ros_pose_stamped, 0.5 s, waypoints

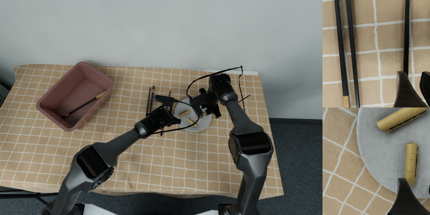R 421 -239 50, -5 0 -100, 90 42 -5, 31. L 382 -50 41, 33 -6 -94, -19 -98 -1, 21. Camera 66 -38 874, 41 0 -91, 0 -100 0
right_pose: {position: {x: 0.4208, y: -0.2388, z: 0.0498}, orientation: {x: -0.537, y: -0.843, z: 0.013, w: 0.022}}
right_gripper: {position: 0.0305}
left_pose: {position: {x: 0.3824, y: -0.0504, z: 0.0414}, orientation: {x: 0.981, y: -0.094, z: 0.170, w: 0.012}}
left_gripper: {position: 0.0214}

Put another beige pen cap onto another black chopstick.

right_pose: {position: {x: 0.4131, y: -0.2264, z: 0.0168}, orientation: {x: -0.543, y: -0.839, z: 0.021, w: 0.033}}
right_gripper: {position: 0.0303}
left_pose: {position: {x: 0.3874, y: -0.0532, z: 0.0090}, orientation: {x: 0.981, y: -0.094, z: 0.171, w: 0.015}}
left_gripper: {position: 0.0224}
